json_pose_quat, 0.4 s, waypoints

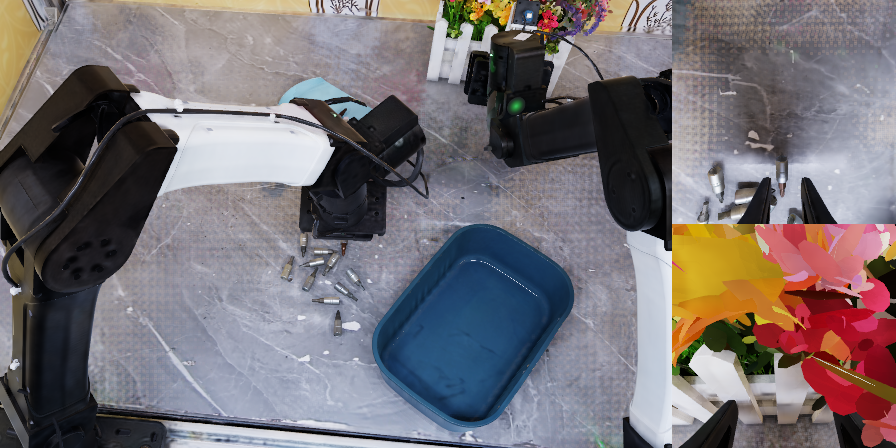R 590 -191 71, 93 -11 -36, -12 -99 1, 66. L 303 26 35, 24 -3 -97, 3 -100 4, 22. Camera -118 -4 726, 52 5 -85, 9 -100 -1
{"right": {"position": [0.590, -0.191, 0.071], "rotation": [0.038, 0.823, -0.044, 0.565], "gripper": 0.066}, "left": {"position": [0.303, 0.026, 0.035], "rotation": [0.016, 0.992, 0.018, 0.123], "gripper": 0.022}}

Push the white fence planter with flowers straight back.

{"right": {"position": [0.609, -0.187, 0.078], "rotation": [0.034, 0.815, -0.036, 0.577], "gripper": 0.067}, "left": {"position": [0.301, 0.029, 0.015], "rotation": [-0.005, 0.993, 0.021, 0.120], "gripper": 0.023}}
